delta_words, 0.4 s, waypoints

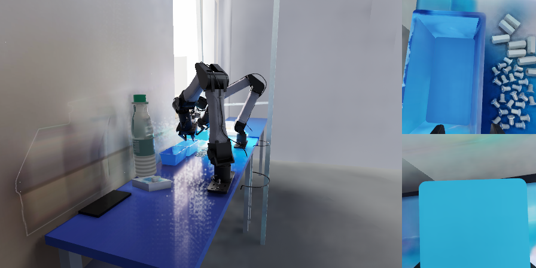R -10 268 1444, -43 89 17, 39 2 92, 77. L -60 259 1203, 13 83 54, 97 2 -26, 41. Camera 350, 0 19 98, 100 0 0

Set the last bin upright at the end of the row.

R left 29 up 65 near 125 tipnear 24 cw 7 tipleft 9 close 41 L right 5 up 58 near 44 tipaway 11 ccw 15 tipright 24 open 2
